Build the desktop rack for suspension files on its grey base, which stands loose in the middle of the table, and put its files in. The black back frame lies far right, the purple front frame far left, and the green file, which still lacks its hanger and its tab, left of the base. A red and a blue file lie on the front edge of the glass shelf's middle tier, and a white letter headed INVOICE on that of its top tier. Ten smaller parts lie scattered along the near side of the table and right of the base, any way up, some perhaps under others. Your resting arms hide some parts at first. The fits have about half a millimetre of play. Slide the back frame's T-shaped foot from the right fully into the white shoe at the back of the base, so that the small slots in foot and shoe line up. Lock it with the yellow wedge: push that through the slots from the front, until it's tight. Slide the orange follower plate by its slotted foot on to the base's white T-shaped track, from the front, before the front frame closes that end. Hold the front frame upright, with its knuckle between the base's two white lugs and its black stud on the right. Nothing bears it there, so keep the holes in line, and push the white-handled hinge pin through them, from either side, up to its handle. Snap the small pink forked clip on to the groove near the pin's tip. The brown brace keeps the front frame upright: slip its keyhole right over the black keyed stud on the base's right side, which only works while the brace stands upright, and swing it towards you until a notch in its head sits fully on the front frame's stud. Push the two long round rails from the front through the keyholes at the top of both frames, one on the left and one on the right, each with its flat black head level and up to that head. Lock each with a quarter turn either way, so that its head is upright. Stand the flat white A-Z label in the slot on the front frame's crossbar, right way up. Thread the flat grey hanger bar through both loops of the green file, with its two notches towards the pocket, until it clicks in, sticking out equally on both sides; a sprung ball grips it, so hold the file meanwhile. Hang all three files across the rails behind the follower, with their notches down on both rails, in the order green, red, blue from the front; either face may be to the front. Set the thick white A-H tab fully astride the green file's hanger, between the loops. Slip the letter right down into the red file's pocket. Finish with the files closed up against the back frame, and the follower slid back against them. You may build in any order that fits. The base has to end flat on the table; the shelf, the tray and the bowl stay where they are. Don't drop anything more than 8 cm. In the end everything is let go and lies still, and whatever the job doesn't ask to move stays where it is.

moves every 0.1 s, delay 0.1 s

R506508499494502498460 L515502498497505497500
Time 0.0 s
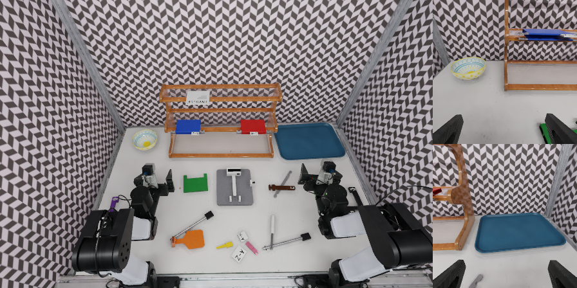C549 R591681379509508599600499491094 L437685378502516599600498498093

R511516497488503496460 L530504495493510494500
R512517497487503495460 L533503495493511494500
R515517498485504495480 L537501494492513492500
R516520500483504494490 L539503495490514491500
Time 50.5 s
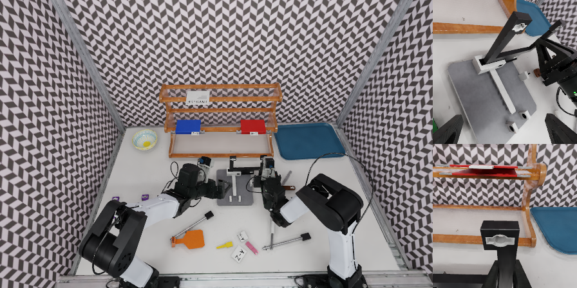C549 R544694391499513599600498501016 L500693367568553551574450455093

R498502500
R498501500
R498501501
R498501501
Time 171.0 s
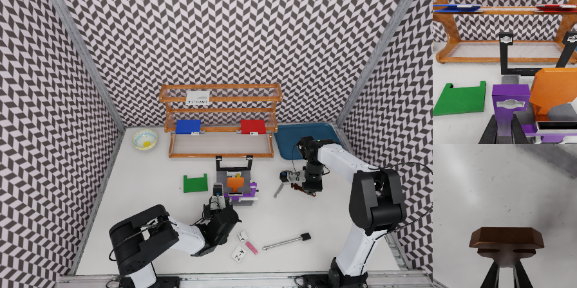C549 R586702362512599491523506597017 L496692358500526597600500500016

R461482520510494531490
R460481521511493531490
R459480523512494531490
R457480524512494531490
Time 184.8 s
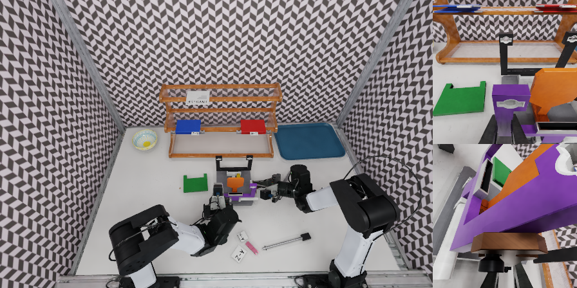C549 R533703371415537538500429570017 L496692358500526597600500500016

R500501500502498501490
hold
hold
hold
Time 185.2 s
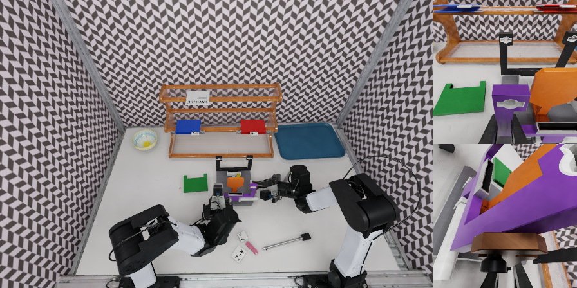C549 R533703371415536538500428569017 L496692358500526597600500500016

hold
hold
hold
hold
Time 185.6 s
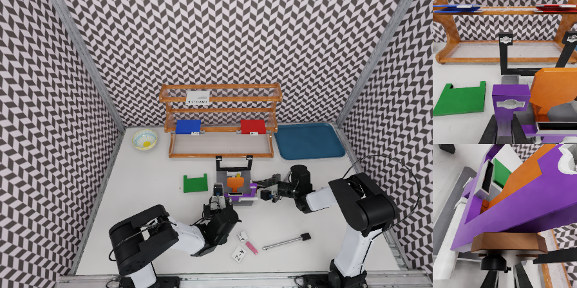C549 R533703371415536538500428569017 L496692358500526597600500500016

hold
R500500500501500499524 L500501500500499500523
R500500500501500499524 L500500500500499500523
R500501500500500500519 L500501500500500501519
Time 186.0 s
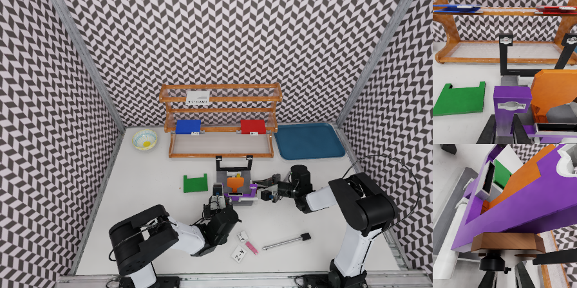C549 R532702370413534536498426567040 L498690359501524597600493501037

R502503502498503499500 L495508498498500507500
R503504503497504499500 L494512496497500509500
R503503503497504499500 L494512496497500509500
R508502502497504499500 L495510492497501509500
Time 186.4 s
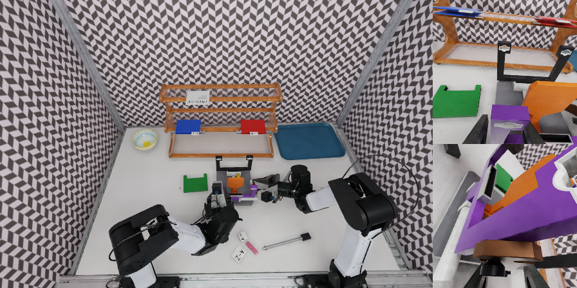C549 R532702370413534536498425566040 L498689359501523597600492501037

R512500501496504500500 L495507489497501508500
R516497498497504500500 L496503485498501506500
R517494497498503500500 L497498485499500503500
R516490497 L496498486
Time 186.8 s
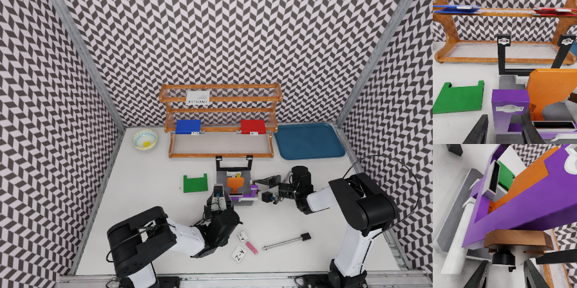C549 R534703369414536536499427569040 L498690356501525597600498499037

R511489498 L495500491
R509491497 L494501492
R509492496 L494501492
R511491496 L495500490
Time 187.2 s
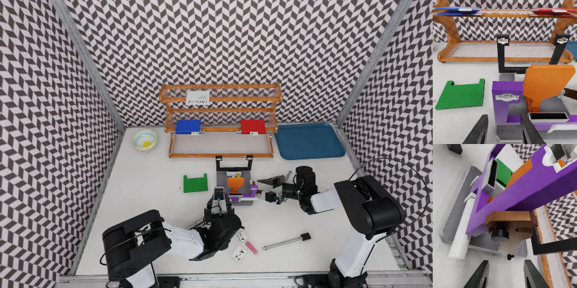C549 R537702369415536537500428569040 L498689353501525597600499499037

R511489495 L496499489
R509490496 L495500491
R506492497 L495501495
R504493498 L494502497
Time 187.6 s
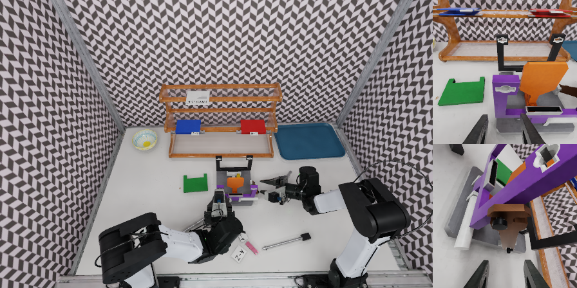C549 R539701368415536538500428569040 L498689351501525597600499499037

R504494498 L495502498
R504493499 L496501498
R504493499 L496501499
R503494500 L497500499
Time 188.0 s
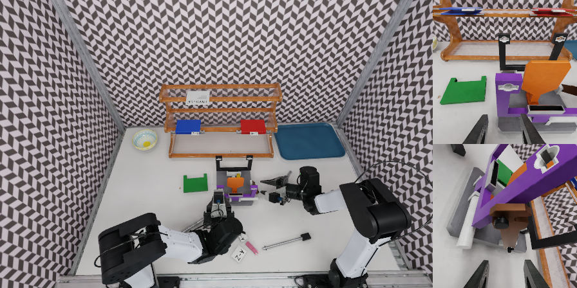C549 R540701368414536537500428569040 L497689350500526597600499500037

R501497499 L498500499
hold
hold
hold
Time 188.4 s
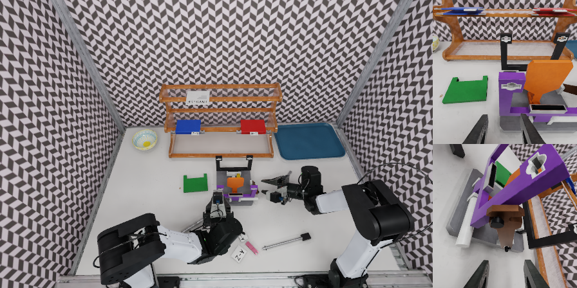C549 R540700367414535537500427569040 L496689350500526597600499500037

hold
hold
R512499506496507501500 L504501497498506505485
R524499511492513501500 L508503494497512509485
R534499516488518502500 L512504490495518514491
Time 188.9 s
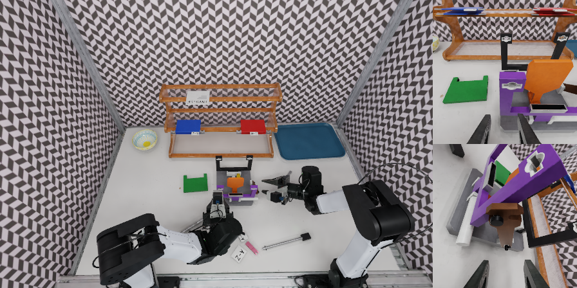C549 R542699368415535539502428569040 L496689350501526597600501499027

R537500518486521502500 L515507488494522516500
R537503519484523502500 L517507488493524518500
R537503519483523502500 L517509488493524519500
R538503520483524502500 L517510488493525520500
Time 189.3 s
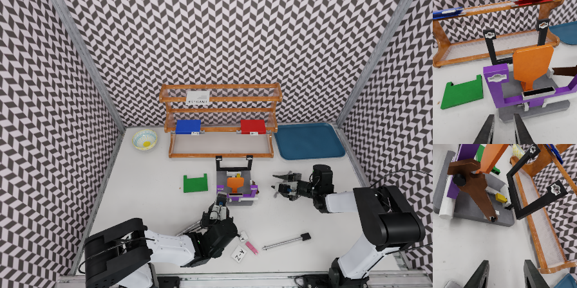C549 R553698372422538550517436575040 L499689347513531594598513482023

R539501522483524502500 L517512486493525520500
R539499524484524502500 L517513485492526520500
R539499524484524502500 L517513485492526520500
R540499523484525502500 L517512485492526520500
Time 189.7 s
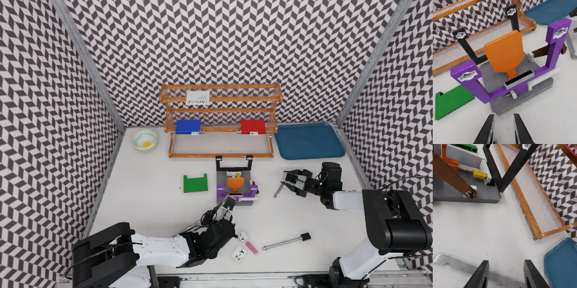C549 R564698378434545559535449578040 L503691342527541587588527460023

R540500522484525502500 L517510486493525519500
R529500516489519501500 L519507487493525518500
R517500511493512501500 L520504487493525517500
R508501506496507500500 L519503487493525517500
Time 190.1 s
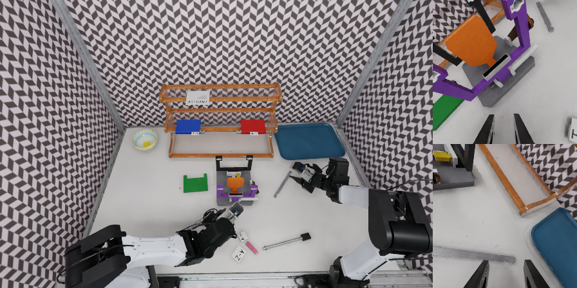C549 R574699383445553565551460576040 L505695338536553576570538440023

R505498507498504500500 L518503486493525517500
R505497508500504499500 L517504485493526517500
R505496509501503499500 L517505485493526516500
R504496508501503499500 L516505485493526516500
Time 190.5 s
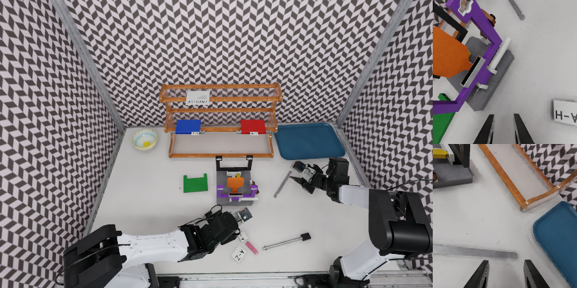C549 R575699383447554565554463576040 L509696334541565564549544424023

R502497505 L516506484493525517500
R501500503 L516508484492525517500
R500501501 L515510484492525518500
L514510482492526518500
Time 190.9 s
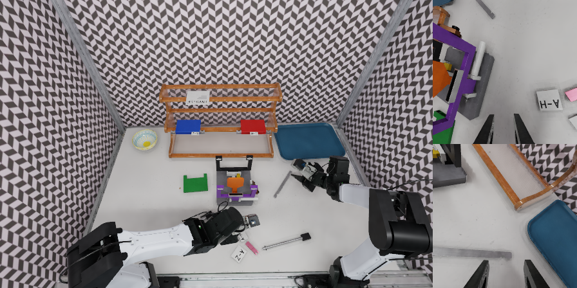C549 R576698384449555566555462574040 L513697331542575551524545414023

L513510481492526518500
L513509481491526517500
L513509481491526517500
L512509481491525517500
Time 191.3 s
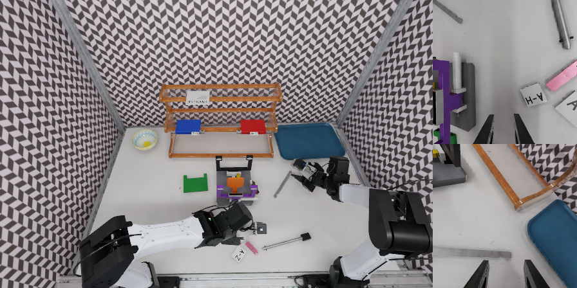C549 R576698384449555566555462574040 L516699327538585537497541409023

L511510480491525518500
L510510479490525518500
L509510478490526518500
L508510478489525518500
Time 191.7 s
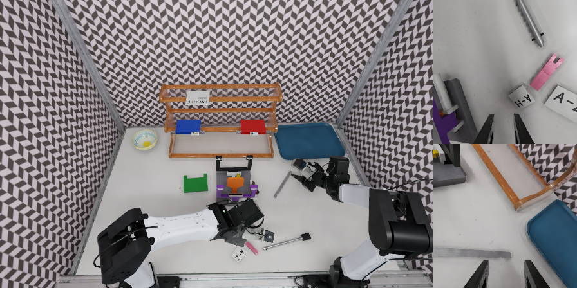C549 R576698384449554567555461574040 L519701324529592525471533410023

L507510478489525518500
L504508482491519513500
L502508483491517512500
L501507484491516512500
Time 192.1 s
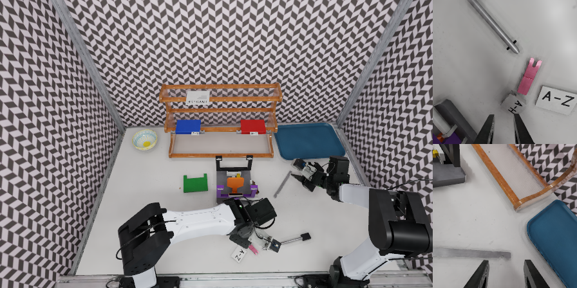C549 R576698384449554567555461574040 L522702320518597515450522416023

L505507485491516512500
L505508484491516511500
L503508483491516512500
L502507483491515512500
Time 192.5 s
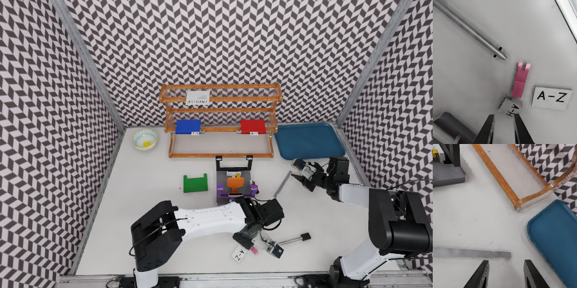C549 R576698384449554567555462574040 L524703318510599510438514423023

L502506485492513510500
L499506488492509507500
L497505490493506505500
L498505492494503503500
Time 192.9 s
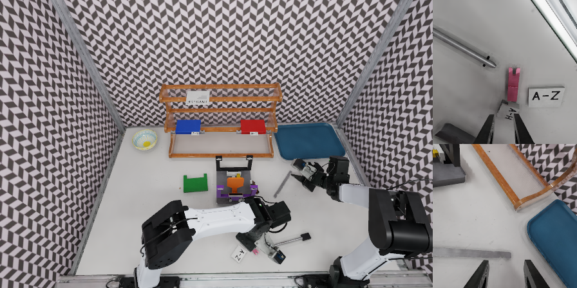C549 R576698384449554567555462574040 L525704316503600506429507430023

L500505493494502502500
L502505493494502502500
L502504494495502501500
L501502496497501501500
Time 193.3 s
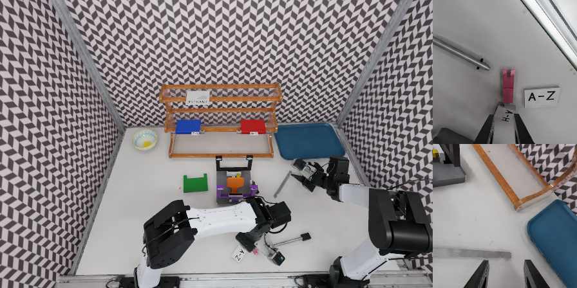C549 R576698384449554567555462574040 L525704315501600503428503431023

L499500497
hold
hold
hold
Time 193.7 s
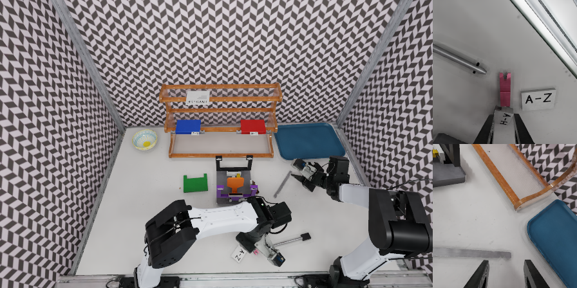C549 R576698384449554567555462574040 L524705314501600501427501431023

hold
L501507501
L501513501
L501517500
L499519500
L498517499
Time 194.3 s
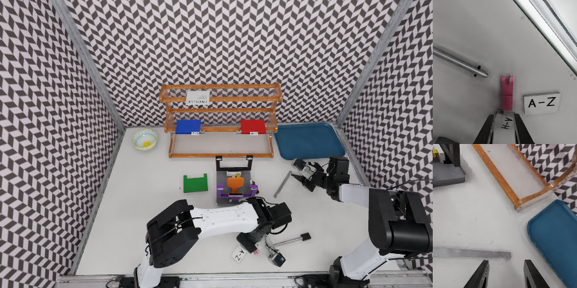C549 R576698384449554567555462574040 L525707314501600501427501431023

L498515500
L499515500
L498513500
L498512500
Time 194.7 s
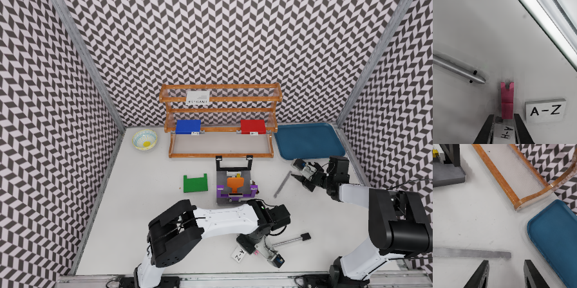C549 R576698384449554567555462574040 L525710314501600501427502431023

L497511499
L497511499
L497511499
L497509500
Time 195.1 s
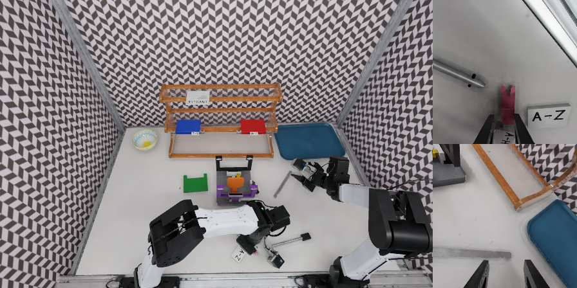C549 R576698384449554567555462574040 L525711314502600501427502431023

L497508499
L496507499
L496507499
L496507499
L496507499
L496506499
L495506499
L495506499
L495507499
L495506499
L495507499
L495507499
L497504500
L499501501500500500500
L499502500
L499502500
L499503500500500500500
L498504499
L497505499500500501500
L497505499
L496506499
L496507498500500502500
L495507498
L495507499
L495506499
L495507499
L496507499
L496507499
L496507499
L496507499
L496506499
L496506499
L496507499
L496507499
L496507499
L498504500
L499501501500500500500
hold
L499502500
L499503499
L499504499500500501500
L497504499
L497505499
L497506500
L497506499
L496506499
L496506499
L495506499
L495506499
L495506499
L495506499
L495506498
L495507498
L495506499
L495506499
L495506499
L495506498
L495506498
L495506499500500502478
L495506499500500502478
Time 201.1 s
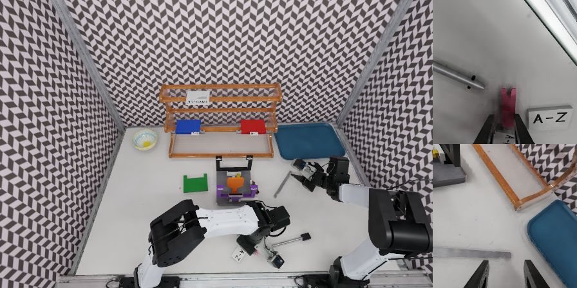C549 R576698384449554566555462574040 L525712314501600501427501431016

L498507501501500501491
L497507501
L497506501
L497506501
L499498502501500501500
L501489503501500499500
L502479503
L503470503
